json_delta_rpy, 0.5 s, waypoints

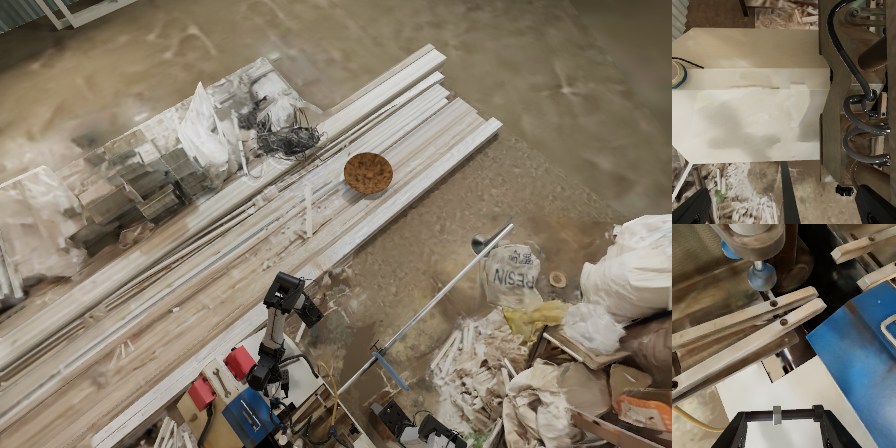R 278 -82 108, 30 62 -72, 89 -46 -3, 48. L 268 350 366, 46 -2 -89, 0 -100 3, 94. Camera 77 8 1524, -27 -32 -91, -76 65 0

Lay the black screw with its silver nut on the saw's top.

{"right": {"position": {"x": 76.8, "y": -52.2, "z": 22.4}, "rotation": {"roll": -12.5, "pitch": 4.9, "yaw": -36.7}, "grip": 0.45}, "left": {"position": {"x": 0.0, "y": 0.1, "z": 0.1}}}
